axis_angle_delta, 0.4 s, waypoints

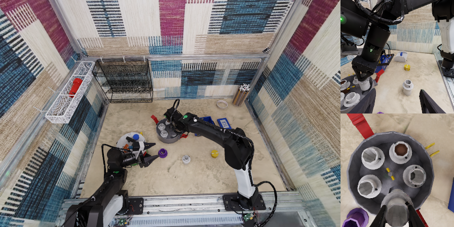R 386 34 111, 45 17 -88, 36 -93 1, 30. L 209 136 199, 32 -95 1, -95 -32 -1, 63. Camera -113 60 882, 63 -1 -78, -3 -100 -1

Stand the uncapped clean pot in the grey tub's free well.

right position: -0.1 0.0 -1.1; rotation: -0.52 0.50 0.69 0.5; gripper: 1.5
left position: -0.2 0.0 -0.3; rotation: 0.00 0.95 -0.30 0.8; gripper: 6.4
